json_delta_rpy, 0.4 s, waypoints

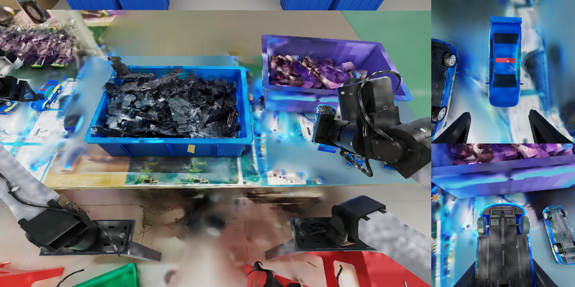R 229 -295 142, 69 -16 -71, -23 -97 0, 50. L 421 624 70, 42 -4 -91, -11 -99 0, 69. Camera -84 0 556, 54 -2 -84, -1 -100 1

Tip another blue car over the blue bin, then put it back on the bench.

{"right": {"position": {"x": -1.0, "y": -2.3, "z": 7.2}, "rotation": {"roll": -0.1, "pitch": 0.1, "yaw": -1.4}, "grip": 0.08}, "left": {"position": {"x": -4.8, "y": -5.4, "z": 23.9}, "rotation": {"roll": 0.1, "pitch": -0.5, "yaw": -1.0}, "grip": 0.76}}
